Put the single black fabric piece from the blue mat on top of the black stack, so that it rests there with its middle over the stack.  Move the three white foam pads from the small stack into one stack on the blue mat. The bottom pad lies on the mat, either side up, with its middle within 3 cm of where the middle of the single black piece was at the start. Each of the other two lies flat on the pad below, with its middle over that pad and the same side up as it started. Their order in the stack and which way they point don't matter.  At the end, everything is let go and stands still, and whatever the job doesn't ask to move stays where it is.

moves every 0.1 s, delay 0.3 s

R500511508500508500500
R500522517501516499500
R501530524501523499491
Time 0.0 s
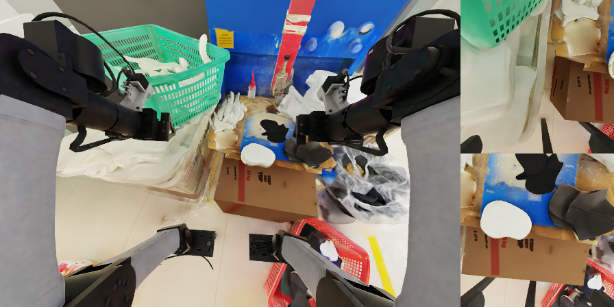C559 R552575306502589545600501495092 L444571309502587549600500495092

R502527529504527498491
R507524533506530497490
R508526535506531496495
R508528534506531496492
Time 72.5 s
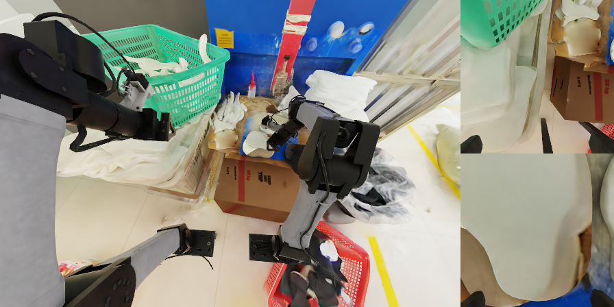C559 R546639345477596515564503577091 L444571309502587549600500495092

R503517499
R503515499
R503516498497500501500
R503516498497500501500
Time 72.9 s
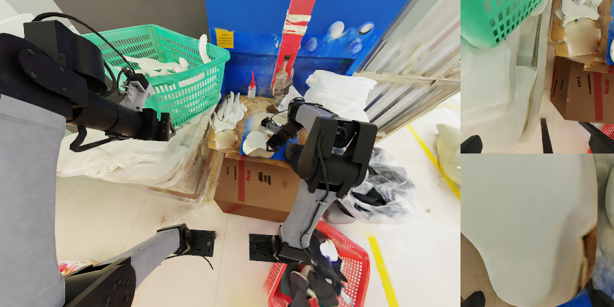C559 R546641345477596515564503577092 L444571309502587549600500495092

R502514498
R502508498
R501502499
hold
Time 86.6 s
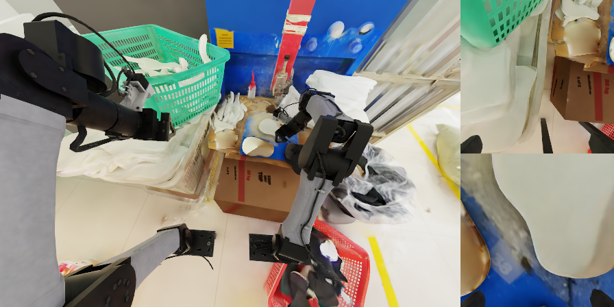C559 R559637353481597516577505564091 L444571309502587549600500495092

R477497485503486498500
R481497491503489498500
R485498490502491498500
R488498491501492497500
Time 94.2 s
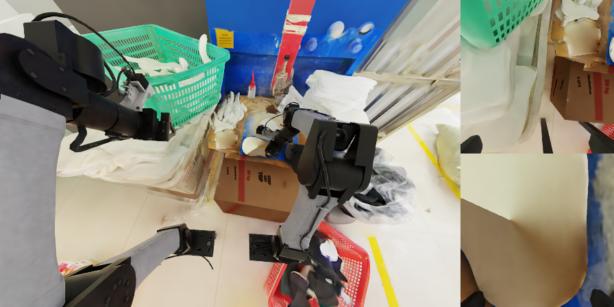C559 R543644339480597513550499587091 L444571309502587549600500495092

hold
R501503498
R502506498
R502506498
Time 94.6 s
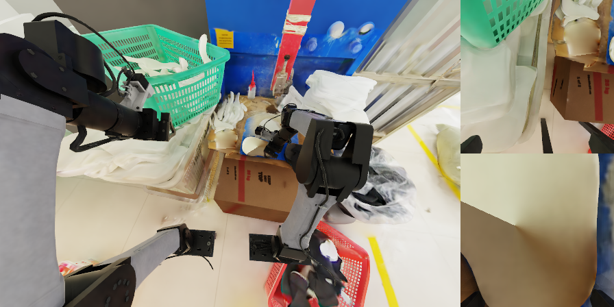C559 R542645339480597512550500587091 L444571309502587549600500495092

R502506498
R502505498
R502505498
R502505499
R501505498
R501504498
R501502498
R501502498
R501502498
R501501498
R501501498500500499495
R501501498500500499495
R501501498499500499495
R501500498499500500495
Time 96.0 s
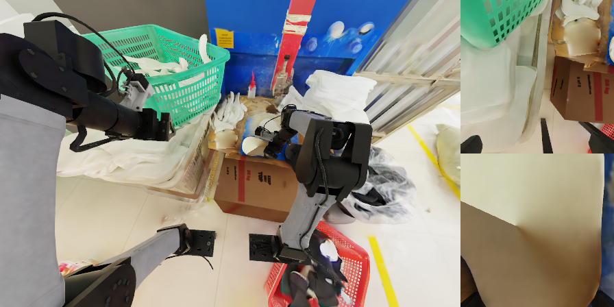C559 R542646339480597511550500587091 L444571309502587549600500495092

R500500497499500500495
R500500497499500500495
R499500497499500500495
R500500497499500500495
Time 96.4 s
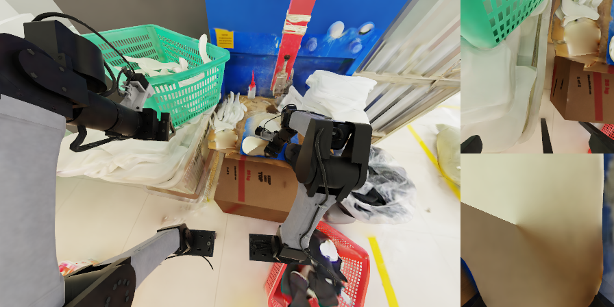C559 R543646340480597512550499587084 L444571309502587549600500495092

R500500497499500500495
R500500497499500500495
R500500497499500500495
R499500497499500500508
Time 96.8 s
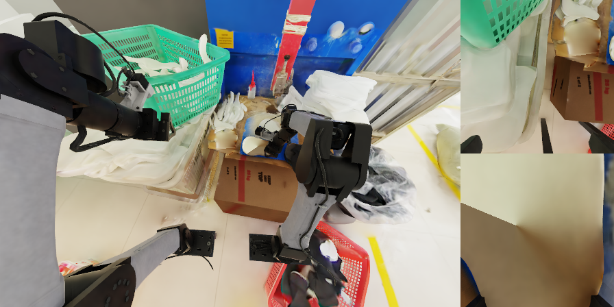C559 R542646340480597512550499587079 L444571309502587549600500495092

R499500497
R499500497
R500500497
R500500497
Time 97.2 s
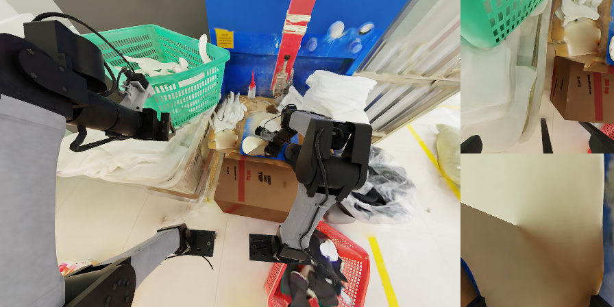C559 R542646340480597512550499587079 L444571309502587549600500495092

R500500497
R500500497
R500500497
R502489498499501501500
R504477499499502502500
R510471505500505503500
R516465511501509505500
R526466522504514506500
R530471526505517508500
R527481528503517508500
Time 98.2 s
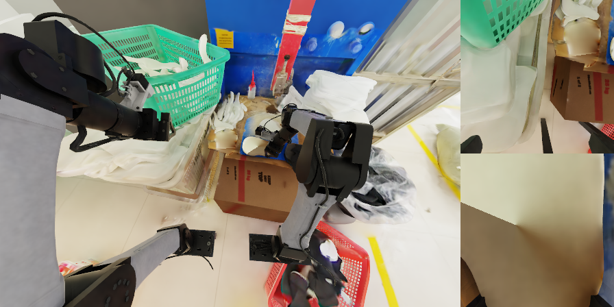C559 R543644339480597511551501586079 L444571309502587549600500495092

R524487530501515508500
R519489534499513506500
R517489535499512504500
R510489523498509503500
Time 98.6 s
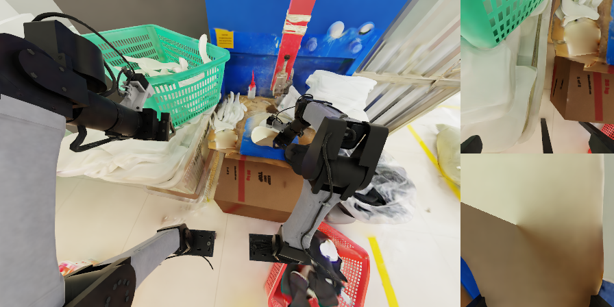C559 R554638347480596519564497577079 L444571309502587549600500495092

R509491517497508503500
R510492513496507502500
R512493516497507501500
R510494510497506500500
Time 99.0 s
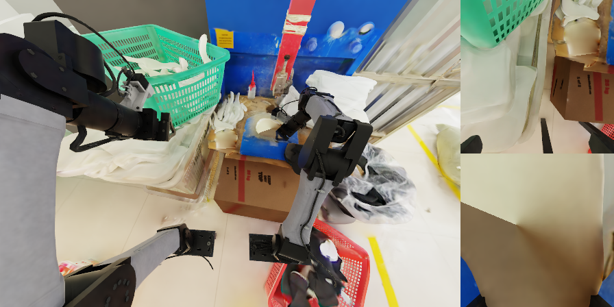C559 R559637358481596522571498570079 L444571309502587549600500495092

R509496505496505500500
R509497504496505500500
R509498505497504500500
R507499502497504500500
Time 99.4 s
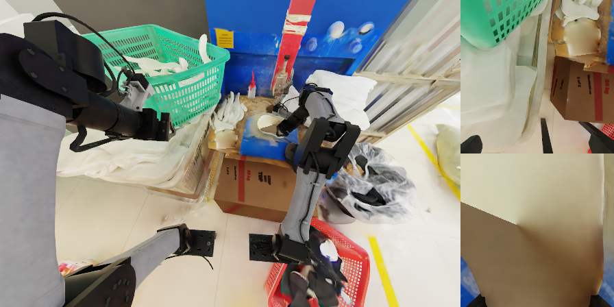C559 R562637364482596521574499567079 L444571309502587549600500495092

R506500498497503500500
R505501498498503499500
R505502499
R504501500
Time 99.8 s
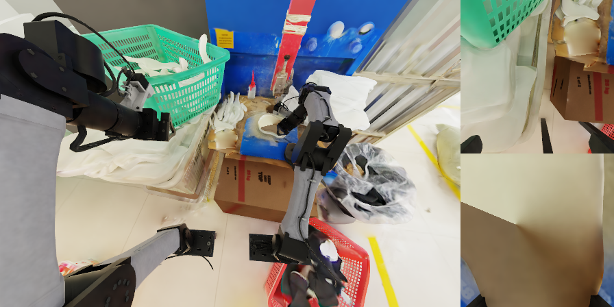C559 R563638366483597519576501565079 L444571309502587549600500495092

R504501500
R504497503
R504496503
R504495503
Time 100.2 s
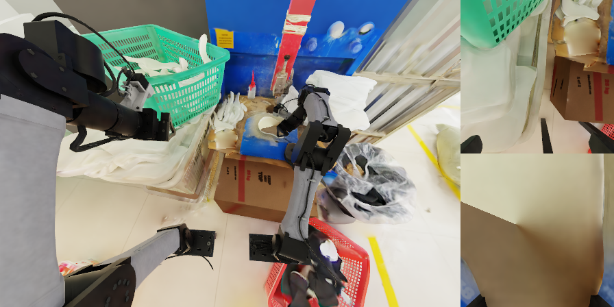C559 R563640365483597517576502565079 L444571309502587549600500495092

R504495503
R504495503
R504495503
R503495503
R503495503
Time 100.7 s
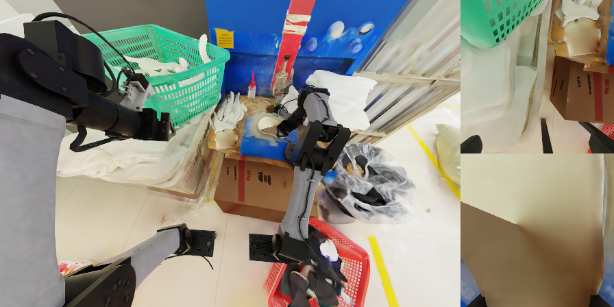C559 R563641365483597516577503564079 L444571309502587549600500495092

R502495503
R501495503
R501495503
R501495503
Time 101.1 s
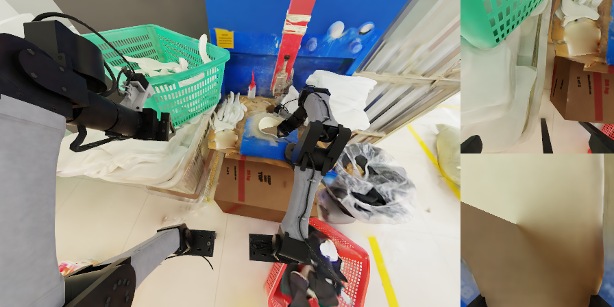C559 R564641364483597516577503564079 L444571309502587549600500495092

R501496503
R500496503
R500498501
hold
hold
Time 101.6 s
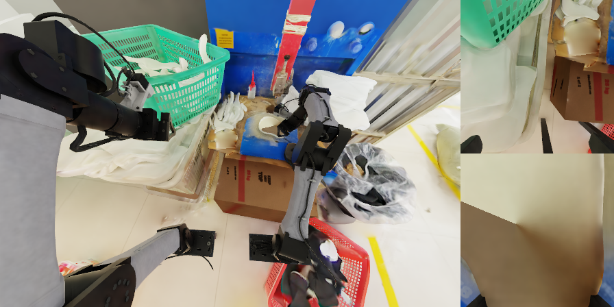C559 R564640365484597517577502564079 L444571309502587549600500495092

hold
R499501499499499500490
R499503499
R499503499499499500515
R499503499499500500515
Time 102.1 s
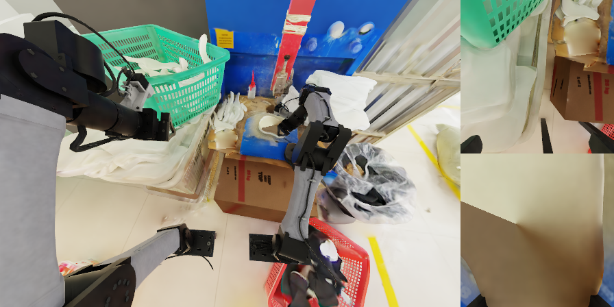C559 R564639366484597518577501564078 L444571309502587549600500495092

R499504499499500500511
R499504499
R499503499
R499503499
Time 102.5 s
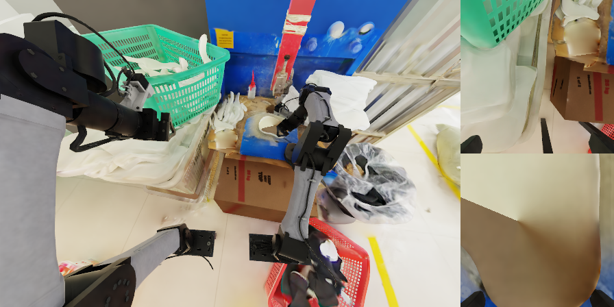C559 R564639366484597518577501564091 L444571309502587549600500495092

R501495494501500502500
R502486489502501503500
R501479480504504504500
R500465478509507505500
R496457477514510505500
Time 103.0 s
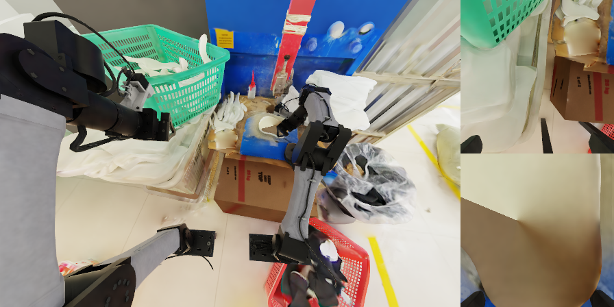C559 R564641365484597517577502563091 L444571309502587549600500495092

R492456480518513506500
R490462480517515505500
R490466480515518505500
R491466482513520504500
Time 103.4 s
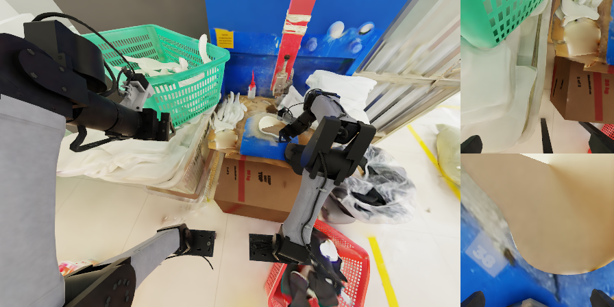C559 R564637353482597518582504558091 L444571309502587549600500495092

R492464480512523503500
R493462479511525502500
R494463477509526502500
R494465476508526501500
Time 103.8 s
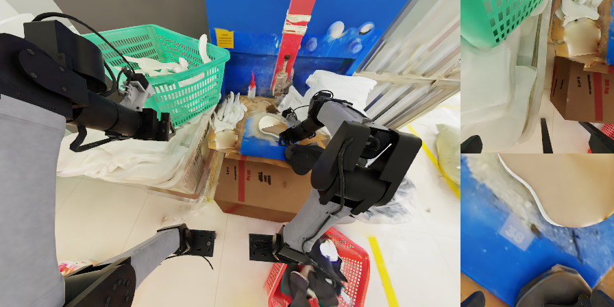C559 R561629343484594529590502543091 L444571309502587549600500495092

R494467474507526500500
R494470471505527500500
R492469471505526500500
R492470470505527500500
